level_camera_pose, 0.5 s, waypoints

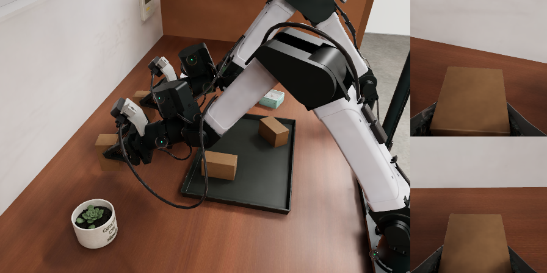R -158 490 859, -92 36 16, 18 4 98, 40. L -206 484 632, -94 34 5, 3 -5 100, 40. Camera 571, 0 58 81, 100 0 0
R461622465408536516518504598040 L449621408406534505503495600040

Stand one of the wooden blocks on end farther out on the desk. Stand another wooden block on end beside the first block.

R460630468407533518520500598000 L448632408406533507507500600000
